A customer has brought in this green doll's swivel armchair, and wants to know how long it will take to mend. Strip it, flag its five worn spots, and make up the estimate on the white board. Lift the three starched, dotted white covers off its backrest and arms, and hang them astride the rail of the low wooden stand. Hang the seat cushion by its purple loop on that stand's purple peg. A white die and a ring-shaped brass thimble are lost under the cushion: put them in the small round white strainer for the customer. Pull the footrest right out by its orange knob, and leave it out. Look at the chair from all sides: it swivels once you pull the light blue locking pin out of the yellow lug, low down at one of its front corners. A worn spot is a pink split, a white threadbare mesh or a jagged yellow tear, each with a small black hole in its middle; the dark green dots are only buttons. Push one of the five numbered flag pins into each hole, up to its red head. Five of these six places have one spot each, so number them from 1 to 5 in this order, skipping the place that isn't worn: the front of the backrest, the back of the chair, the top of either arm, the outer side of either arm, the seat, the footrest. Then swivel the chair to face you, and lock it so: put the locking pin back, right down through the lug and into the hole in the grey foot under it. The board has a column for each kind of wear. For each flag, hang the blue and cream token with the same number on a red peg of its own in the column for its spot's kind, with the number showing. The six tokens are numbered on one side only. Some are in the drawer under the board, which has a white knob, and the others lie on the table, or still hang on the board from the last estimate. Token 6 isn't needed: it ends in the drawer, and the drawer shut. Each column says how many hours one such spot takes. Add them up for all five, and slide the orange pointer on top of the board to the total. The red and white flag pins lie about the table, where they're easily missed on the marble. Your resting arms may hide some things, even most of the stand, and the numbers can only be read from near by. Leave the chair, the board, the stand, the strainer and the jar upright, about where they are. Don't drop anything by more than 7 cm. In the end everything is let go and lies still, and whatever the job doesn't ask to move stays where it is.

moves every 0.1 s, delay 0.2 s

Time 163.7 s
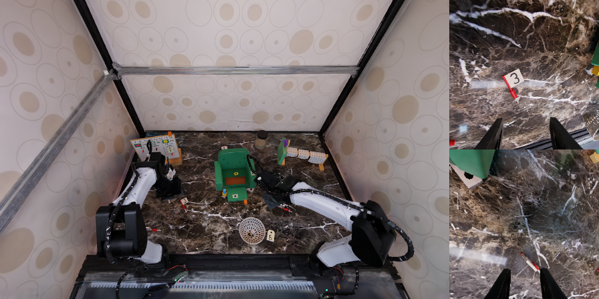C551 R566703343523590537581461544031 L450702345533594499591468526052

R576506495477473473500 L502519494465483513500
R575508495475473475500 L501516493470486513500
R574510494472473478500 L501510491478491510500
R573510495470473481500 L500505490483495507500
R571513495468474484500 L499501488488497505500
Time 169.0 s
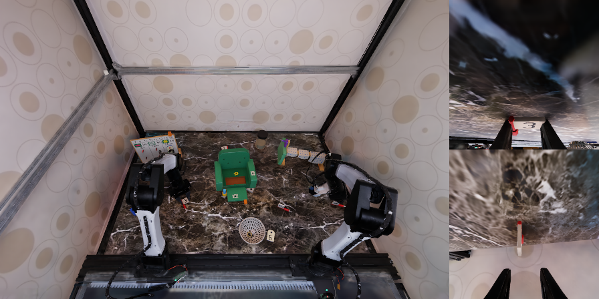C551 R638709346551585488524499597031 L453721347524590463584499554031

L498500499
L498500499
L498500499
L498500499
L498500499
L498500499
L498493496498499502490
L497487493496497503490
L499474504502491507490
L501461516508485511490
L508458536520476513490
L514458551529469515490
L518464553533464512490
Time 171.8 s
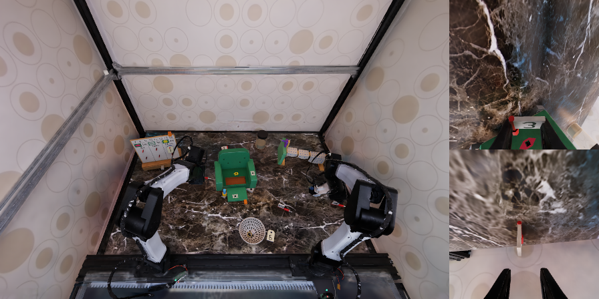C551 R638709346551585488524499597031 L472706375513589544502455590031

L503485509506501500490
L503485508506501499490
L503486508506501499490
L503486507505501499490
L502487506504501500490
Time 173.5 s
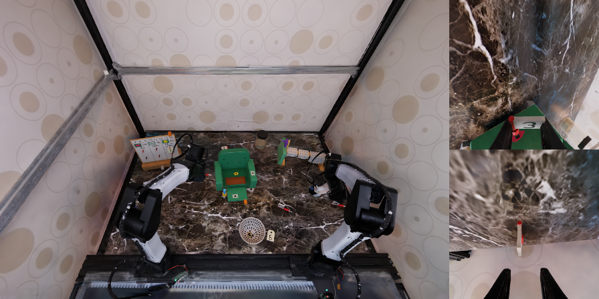C551 R638709346551585488524499597031 L473702377514586549503451587031

L507504501
L507504502500501500490
L506504503
L504505502
L502506502
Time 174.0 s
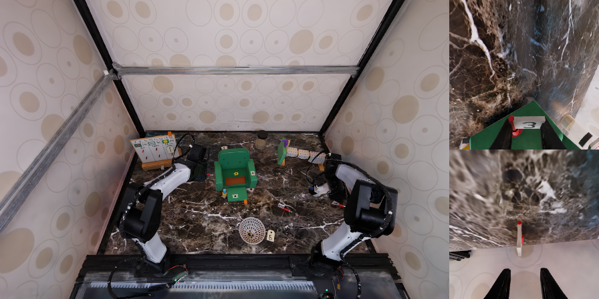C551 R638709346551585488524499597031 L475701377515586549504450586031

L502507502
L501507502
L501507502
L501507502
L501506502
L501504501
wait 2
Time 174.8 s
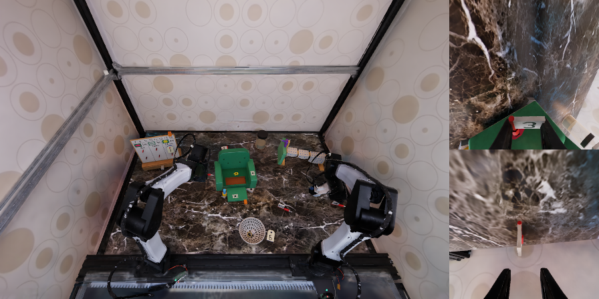C551 R638709346551585488524499597031 L475703378514586548505450587031

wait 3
L500501499
L501501499
L502501500
L502501500499501500490
L502501500
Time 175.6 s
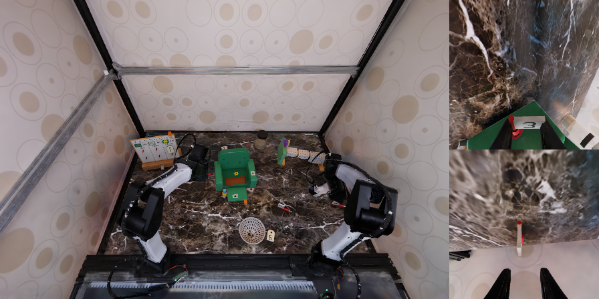C551 R638709346551585488524499597031 L476702378515586549505450586031

L502500500
L502500500
L503500500
L503501500
L503501500
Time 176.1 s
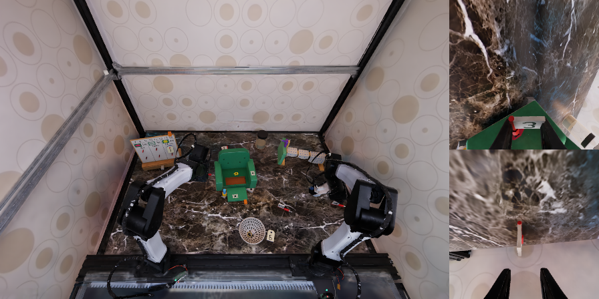C551 R638709346551585488524499597031 L476703378515586549505450587031

L503501500
L503500500
L503500500
L503500500
hold
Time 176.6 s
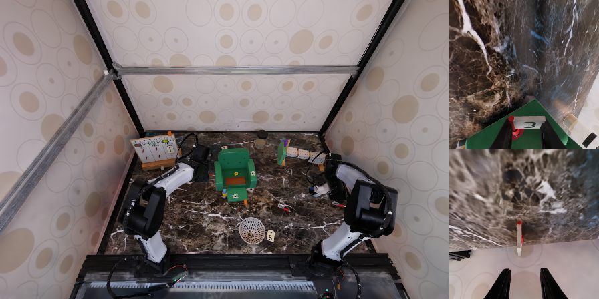C551 R638709346551585488524499597031 L478703378515586548506450587031

hold
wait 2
L502500500
L503500500
L505501500
L505501500
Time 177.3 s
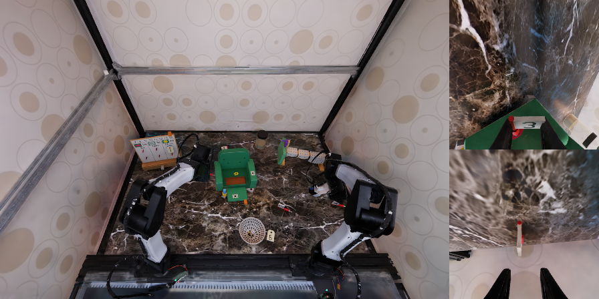C551 R638709346551585488524499597031 L478703378515586548505451587031

L505501500
L505501500
L504500500
L504500500
L503500500
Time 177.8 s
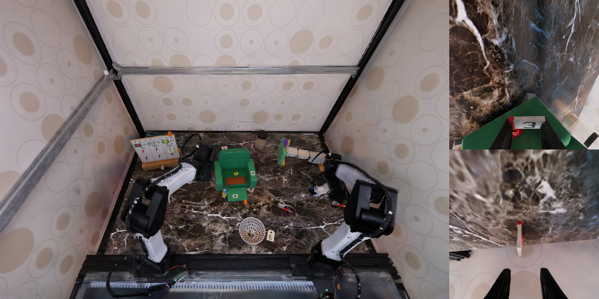C551 R638709346551585488524499597031 L480704378515586548506451587031

L502500500
L502500500
L502500500
L502500500
L502500500
L502500500
L502500500
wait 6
L501500500500500499518
L501500500500500499518
L501500500500500499516
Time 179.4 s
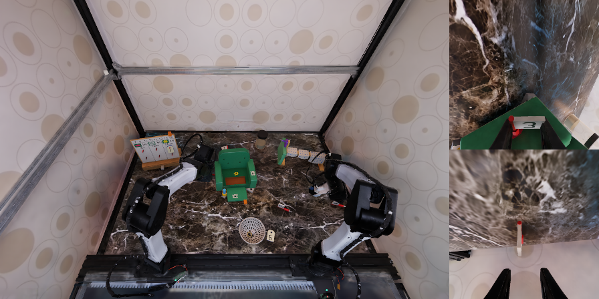C551 R638709346551585488524499597031 L481704378514586548505451587032

L498500500
L496500501
L496500501
L496500500
L497500500
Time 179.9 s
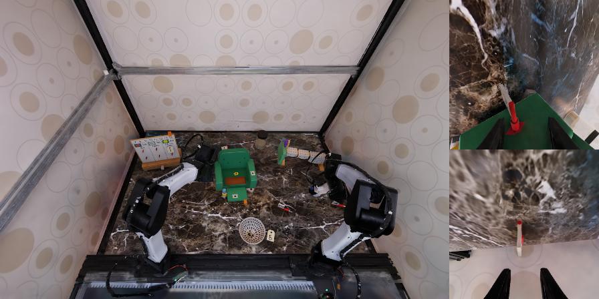C551 R638709346551585488524499597031 L482704378516586548506451587048

L498500500
L498500500
L498500500
L498500500
L498500500
L498500500
L498500500
L498500500
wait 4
R499507499
R497513498
R496516498
R497516500
R497513502
R498513503
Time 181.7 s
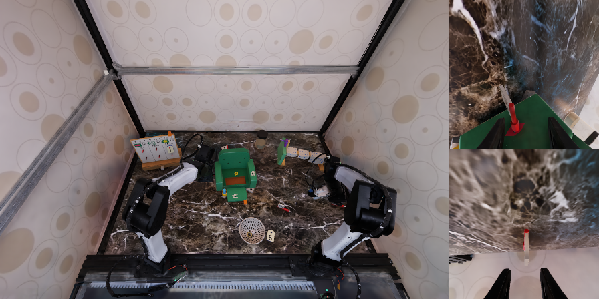C551 R637712344551585487525500597031 L482704378515586548505451587048

R498513504
R498512504
R498514503
R498516502
R498515502
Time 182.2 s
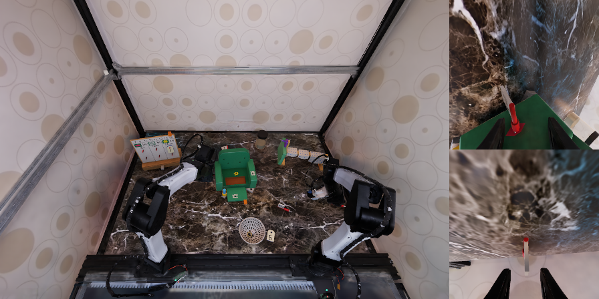C551 R637714344551585489525498597031 L482704378515586548505451587048

R498512502
R498509502
R498509501
R497509501
R497509501
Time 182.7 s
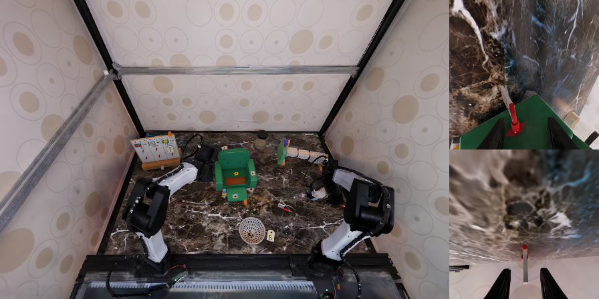C551 R637716344551585489525497597031 L482704378515586548505451587048

R498507501
R499504500
hold
hold
hold
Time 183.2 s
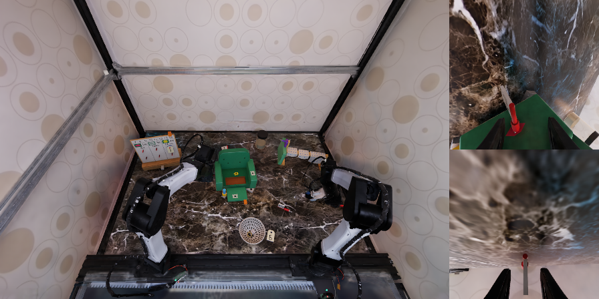C551 R636718345551585488525499597031 L482704378515586548505451587048

R500500500499500501468
R500500500499500501468
R500500500499500501487
hold
hold
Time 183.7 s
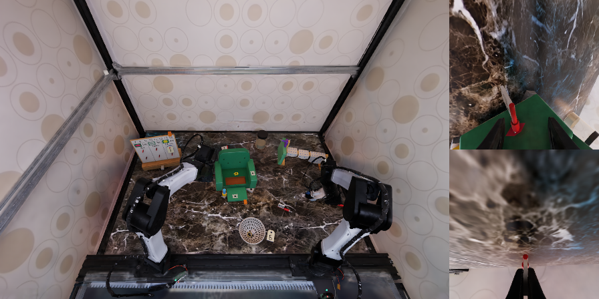C551 R636718345551585488525499597003 L482704378515586548505451587048

hold
hold
hold
hold
hold
R498494494498501501497 L497498494498501501500
